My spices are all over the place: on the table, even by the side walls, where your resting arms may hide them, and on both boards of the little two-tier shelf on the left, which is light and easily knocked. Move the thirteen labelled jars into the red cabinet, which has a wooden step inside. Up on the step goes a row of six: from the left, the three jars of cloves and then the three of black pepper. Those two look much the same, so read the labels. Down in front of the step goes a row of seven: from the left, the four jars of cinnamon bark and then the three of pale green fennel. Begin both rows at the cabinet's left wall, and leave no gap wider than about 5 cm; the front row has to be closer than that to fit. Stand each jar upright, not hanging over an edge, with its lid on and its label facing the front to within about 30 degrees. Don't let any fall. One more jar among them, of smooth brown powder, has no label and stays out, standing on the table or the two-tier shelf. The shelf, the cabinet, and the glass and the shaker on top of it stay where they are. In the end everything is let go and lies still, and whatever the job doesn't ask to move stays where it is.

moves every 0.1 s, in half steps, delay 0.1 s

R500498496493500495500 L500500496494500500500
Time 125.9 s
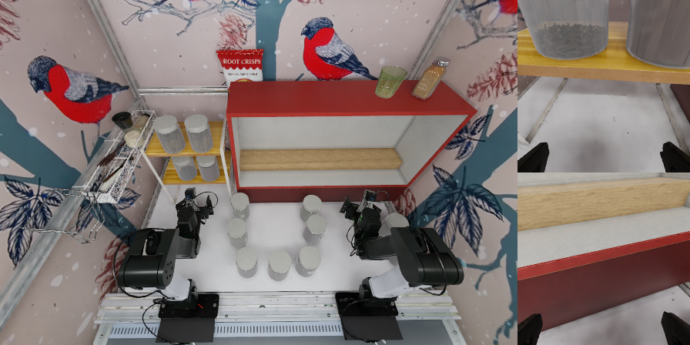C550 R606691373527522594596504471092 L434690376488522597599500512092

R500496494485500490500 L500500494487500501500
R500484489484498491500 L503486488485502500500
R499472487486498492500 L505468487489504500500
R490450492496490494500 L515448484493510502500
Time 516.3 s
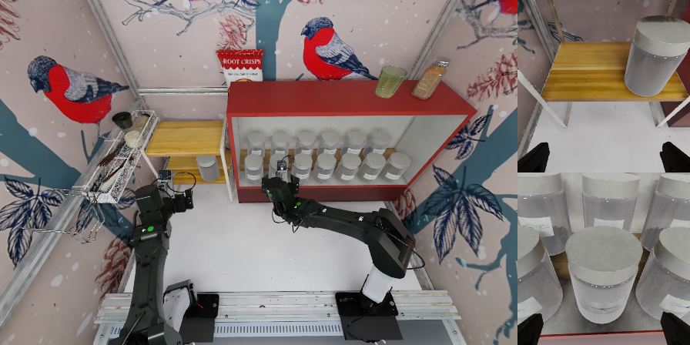C550 R520664382503529596600498498091 L427657362499545590600500502091

R512506449492506499500
R512510453491506496500
R509512450491504496500
R509508456493504497500
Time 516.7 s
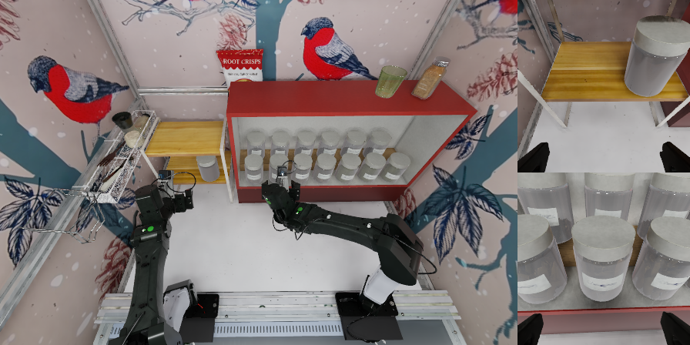C550 R520664374503533594600497498091 L427657362499545590600500502091

R510504463494504498500
R510502470496504499500
R507502471
R507500473497504501500
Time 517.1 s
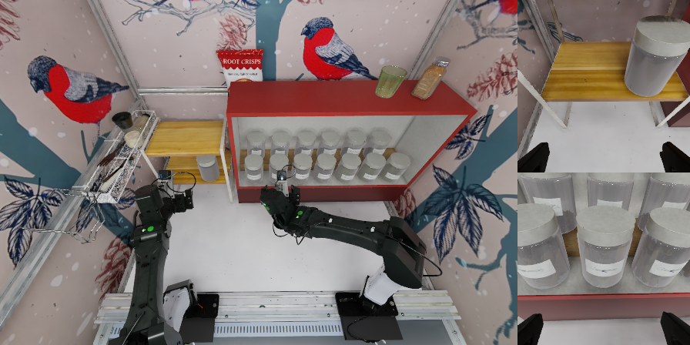C550 R519664370502534594600497498091 L427657362499545590600500502091

R505500472
R507498473497504501500
R507496477
R509496482
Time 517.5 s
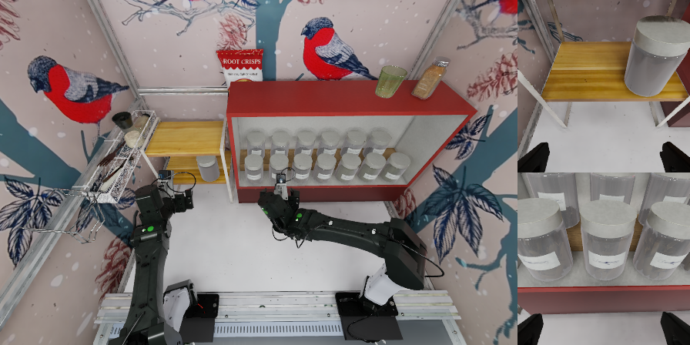C550 R518665367502535593600498499091 L427657362499545590600500502091

R511494489
R510494491
R508494490
R508494490
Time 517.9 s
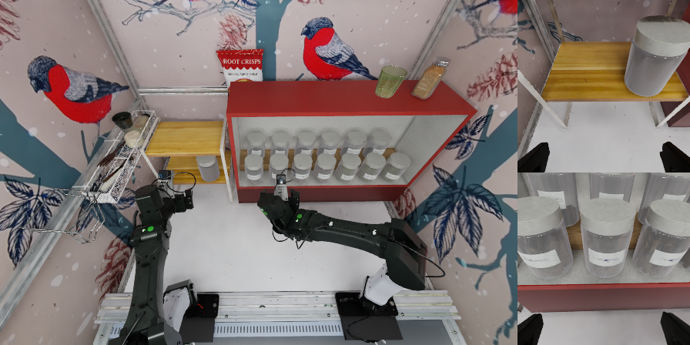C550 R519665367503536593600498498091 L427657362499545590600500502091

R507494492
R506496496
R503498499
hold
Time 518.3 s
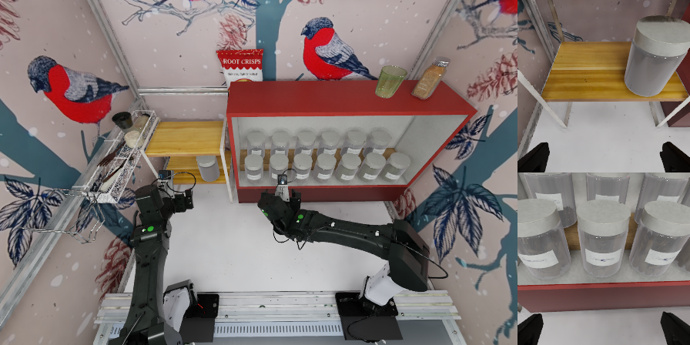C550 R520664366504535593600498497091 L427657362499545590600500502091

hold
hold
hold
hold
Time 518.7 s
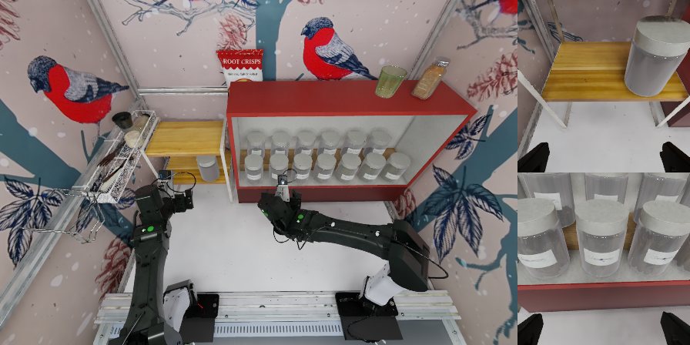C550 R520664366504535593600498497091 L427657362499545590600500502091

hold
hold
hold
hold
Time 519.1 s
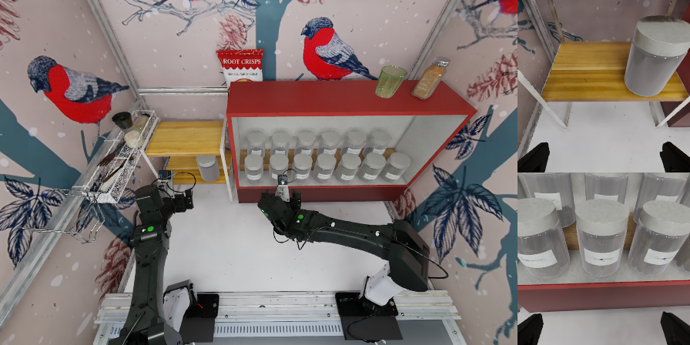C550 R520664366504535593600498497091 L427657362499545590600500502091

hold
hold
hold
hold
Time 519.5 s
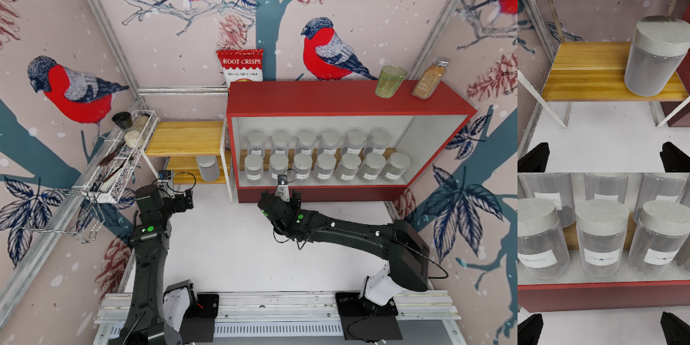C550 R520664366504535593600498497091 L427657362499545590600500502091

hold
hold
hold
hold
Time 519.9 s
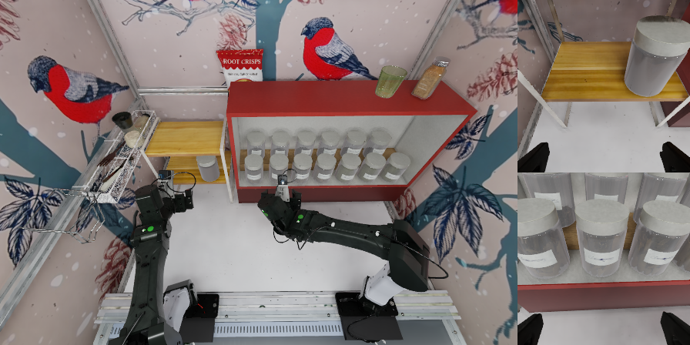C550 R520664366504535593600498497091 L427657362499545590600500502091

done
